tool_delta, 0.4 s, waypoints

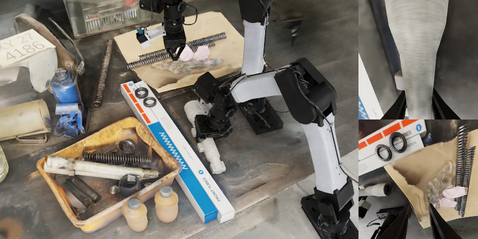R -21 905 1198, 1 100 0, -13 0 99, 40. L 75 1036 946, -26 95 16, 94 21 28, 44. Camera 1058, 0 71 70, 100 0 0

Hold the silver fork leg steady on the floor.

R500500500500500500501 L501500504499499500520
